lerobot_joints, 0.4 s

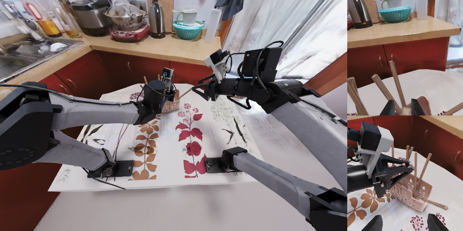R joints 11 51 56 -32 -35 -17, 257 -122 309, 58 72 -38, 78 -63 -1, 52. L joints -51 87 45 36 -33 2, 355 -3 240, 95 -30 -10, -31 -94 -11, 20. Camera -74 -2 563, 58 -4 -82, -4 -100 3
{"right_j1.pos": 11.5, "right_j2.pos": 51.4, "right_j3.pos": 55.6, "right_j4.pos": -32.2, "right_j5.pos": -35.2, "right_j6.pos": -17.3, "right_grip.pos": 56, "left_j1.pos": -50.8, "left_j2.pos": 87.5, "left_j3.pos": 45.0, "left_j4.pos": 35.6, "left_j5.pos": -33.1, "left_j6.pos": 1.7, "left_grip.pos": 22}

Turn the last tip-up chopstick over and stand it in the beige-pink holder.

{"right_j1.pos": 11.5, "right_j2.pos": 51.4, "right_j3.pos": 55.6, "right_j4.pos": -32.2, "right_j5.pos": -35.0, "right_j6.pos": -17.3, "right_grip.pos": 57, "left_j1.pos": -55.0, "left_j2.pos": 71.5, "left_j3.pos": 42.2, "left_j4.pos": 13.4, "left_j5.pos": -32.0, "left_j6.pos": -1.9, "left_grip.pos": 22}
